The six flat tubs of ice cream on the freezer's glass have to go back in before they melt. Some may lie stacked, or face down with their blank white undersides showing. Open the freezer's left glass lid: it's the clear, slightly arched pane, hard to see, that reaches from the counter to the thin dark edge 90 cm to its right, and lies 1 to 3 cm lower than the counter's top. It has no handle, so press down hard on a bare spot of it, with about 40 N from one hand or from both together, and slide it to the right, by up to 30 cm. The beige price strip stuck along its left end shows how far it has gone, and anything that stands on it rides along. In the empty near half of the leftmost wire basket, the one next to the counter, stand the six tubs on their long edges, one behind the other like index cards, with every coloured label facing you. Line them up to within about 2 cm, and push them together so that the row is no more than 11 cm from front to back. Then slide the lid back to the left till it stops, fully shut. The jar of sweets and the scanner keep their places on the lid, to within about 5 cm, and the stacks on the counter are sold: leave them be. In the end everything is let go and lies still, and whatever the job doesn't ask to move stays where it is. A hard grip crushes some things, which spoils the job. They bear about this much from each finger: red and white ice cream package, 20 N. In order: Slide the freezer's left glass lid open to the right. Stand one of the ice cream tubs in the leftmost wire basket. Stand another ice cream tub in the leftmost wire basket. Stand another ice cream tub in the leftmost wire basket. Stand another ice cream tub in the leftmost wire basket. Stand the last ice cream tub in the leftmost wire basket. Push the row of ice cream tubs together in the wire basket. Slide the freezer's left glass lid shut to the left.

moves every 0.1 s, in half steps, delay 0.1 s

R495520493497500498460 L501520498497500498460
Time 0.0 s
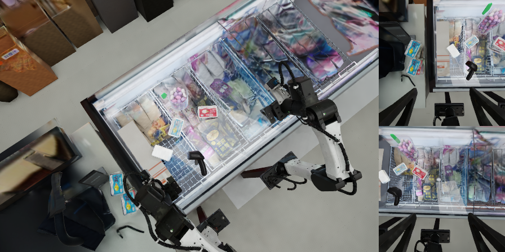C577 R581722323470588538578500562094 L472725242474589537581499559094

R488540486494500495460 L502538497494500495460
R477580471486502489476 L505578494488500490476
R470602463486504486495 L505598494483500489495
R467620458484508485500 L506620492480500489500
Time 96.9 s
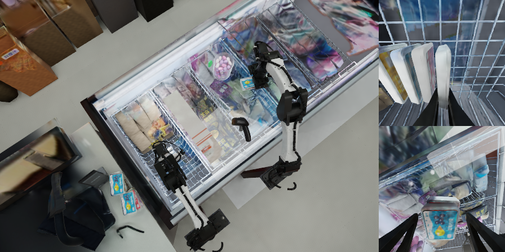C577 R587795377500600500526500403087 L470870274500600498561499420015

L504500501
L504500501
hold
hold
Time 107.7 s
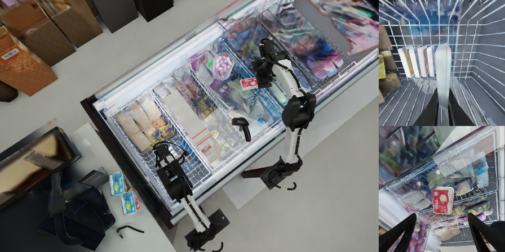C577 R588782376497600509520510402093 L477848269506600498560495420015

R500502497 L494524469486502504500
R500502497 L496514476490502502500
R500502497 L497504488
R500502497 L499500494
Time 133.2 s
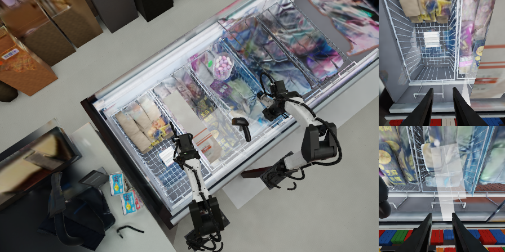C577 R602792330501600501580499561036 L504789276496600508583499556035

L669486497480490489500
R500522500 L648512501482488491500
R500542500 L628536500479486491500
R500558503 L582562487479484494500
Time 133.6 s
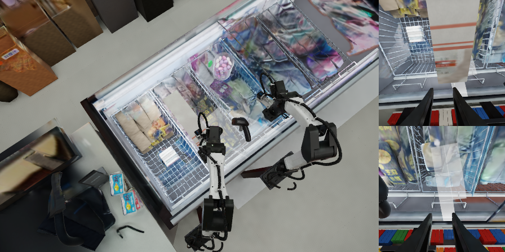C577 R603794329501600500580499561036 L529788282498600507584497555035

R498566512 L551572482481486495500
R496552517 L525568479485490496500
R498534519 L517568475488492496500
R497518520 L515552468487496497500
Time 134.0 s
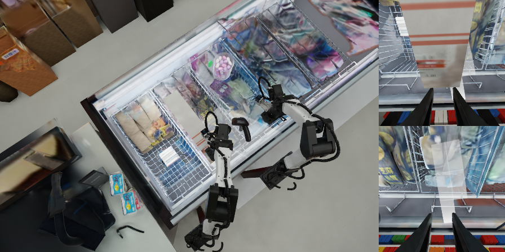C577 R603800328501600499580499561036 L533797284499600505581498559035

R497516516 L515536466487498497500
R498516512 L515522468487498497500
R498516509 L515518466485500496500
R499514507 L514518463484500497500
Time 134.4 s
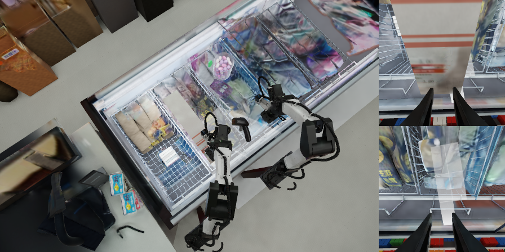C577 R602801330501600501580499561036 L533799285499600506580497560035

R500508503 L514518460484500497500
R500504503 L513518462484500497500
L508514468487500497500
L502506478490498500500
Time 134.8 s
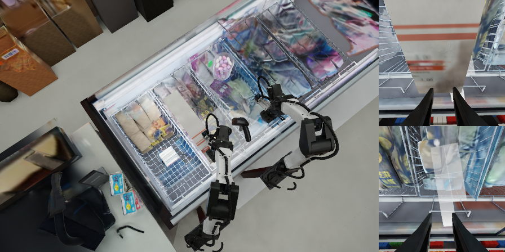C577 R602802330501600501580498561036 L535801282500600503580498559035

L498502486493498499500
L499500492
L498500496
hold
